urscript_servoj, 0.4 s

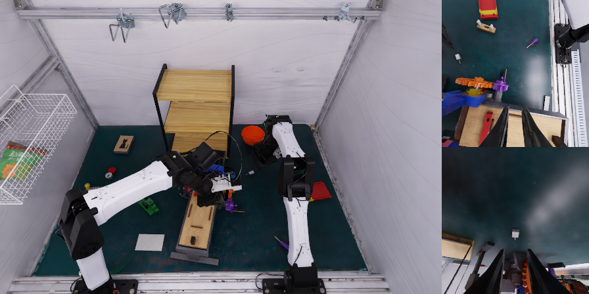R joints 2 146 138 -87 -21 64, 466 -225 56, -10 36 -93, -90 -43 -7, 36. L joints -50 105 95 -55 23 32, 231 -71 177, -4 -54 -84, -100 -2 6, 21. Camera -139 -67 873, 66 0 -75, -1 -100 0
servoj([0.0412, 2.5485, 2.4078, -1.5238, -0.3731, 1.1227]) # right
rq_move(154) # right
servoj([-0.8790, 1.8336, 1.6582, -0.9627, 0.3941, 0.5649]) # left
rq_move(196) # left

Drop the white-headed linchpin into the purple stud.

servoj([0.1125, 2.4926, 2.1981, -1.3132, -0.2651, 1.2652]) # right
rq_move(155) # right
